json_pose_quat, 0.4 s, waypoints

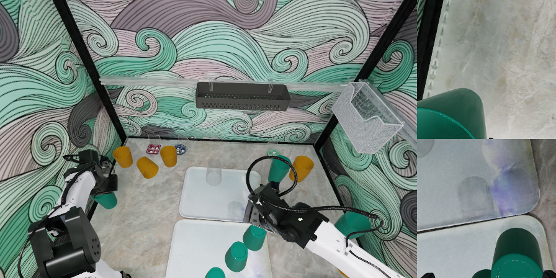R 240 -124 185, 47 12 -87, -18 -96 -23, 78. L 353 463 110, 32 10 -94, 25 -97 -2, 6. Camera -46 39 852, 69 3 -72, 5 -100 1
{"right": {"position": [0.240, -0.124, 0.185], "rotation": [0.089, -0.961, 0.117, -0.236], "gripper": 0.078}, "left": {"position": [0.353, 0.463, 0.110], "rotation": [0.031, -0.977, -0.125, -0.170], "gripper": 0.006}}

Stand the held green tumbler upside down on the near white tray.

{"right": {"position": [0.255, -0.093, 0.205], "rotation": [0.236, -0.938, 0.117, -0.226], "gripper": 0.079}, "left": {"position": [0.326, 0.453, 0.186], "rotation": [-0.036, -0.975, -0.127, -0.176], "gripper": 0.000}}
